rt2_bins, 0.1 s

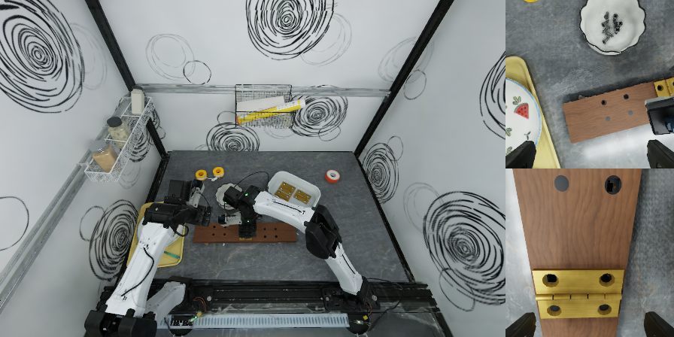R 254 84 65, 3 6 -100, 100 3 3, 87. L 249 262 199, 49 -12 -86, -22 -98 1, 89. Camera -122 74 900, 64 -2 -77, 0 -100 2

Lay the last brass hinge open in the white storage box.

0 127 129 126 128 128 129 7 128 128 128 128 128 128 0
